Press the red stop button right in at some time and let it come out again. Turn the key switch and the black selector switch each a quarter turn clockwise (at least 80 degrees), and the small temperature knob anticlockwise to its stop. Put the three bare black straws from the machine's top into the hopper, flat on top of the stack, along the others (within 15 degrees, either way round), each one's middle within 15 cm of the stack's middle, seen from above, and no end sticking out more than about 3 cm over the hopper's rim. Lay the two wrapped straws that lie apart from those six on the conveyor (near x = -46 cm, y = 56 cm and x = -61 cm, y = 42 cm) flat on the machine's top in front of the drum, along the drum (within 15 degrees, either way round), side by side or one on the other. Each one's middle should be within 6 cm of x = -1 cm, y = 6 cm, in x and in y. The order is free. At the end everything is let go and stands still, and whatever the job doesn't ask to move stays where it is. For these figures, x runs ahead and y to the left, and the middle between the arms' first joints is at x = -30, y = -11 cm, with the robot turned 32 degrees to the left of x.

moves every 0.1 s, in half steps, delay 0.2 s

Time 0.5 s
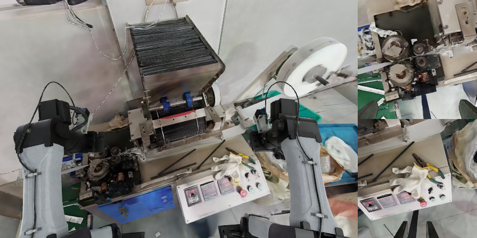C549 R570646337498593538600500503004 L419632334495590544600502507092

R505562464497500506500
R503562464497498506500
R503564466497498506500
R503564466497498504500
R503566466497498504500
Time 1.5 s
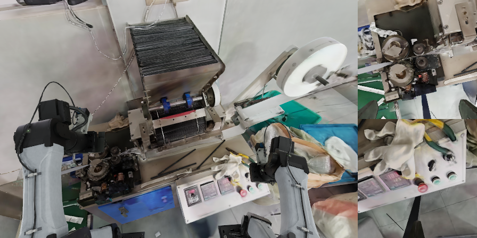C549 R574678320496597524600505496000 L419632334495590544600502507092

R499570476499496504500
R498574484501496504500
R500576488501498504500
R495576493
R492570501
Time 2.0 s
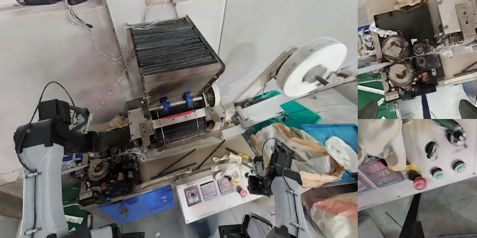C549 R575692315495597522600506495000 L419632334495590544600502507092

R492560503
R490548503
R492534503
R491528505
R493524507
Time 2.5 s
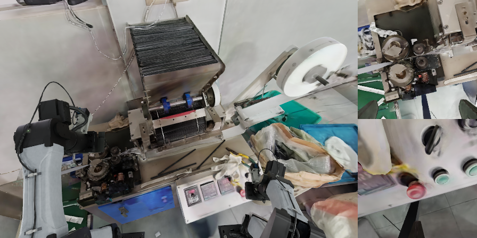C549 R576706314495598521600507495000 L419632334495590544600502507092

R491522505
R491518505
R491516505
R491516507
R489518506
